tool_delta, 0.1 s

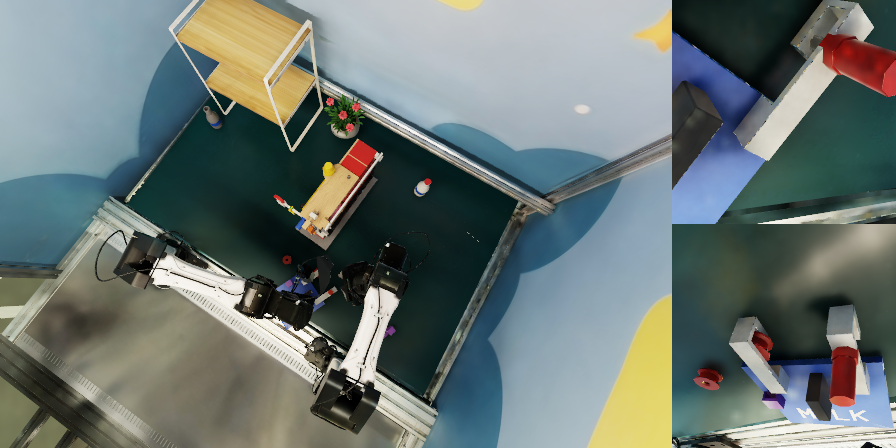R 27 886 24, -49 87 8, 20 20 -96, 32. L -73 936 -54, 46 88 -14, 86 -48 -19, 0. Camera 1007, 1 98 21, 100 -1 0

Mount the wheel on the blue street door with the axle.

R494513500484498500501 L496493502502499500500
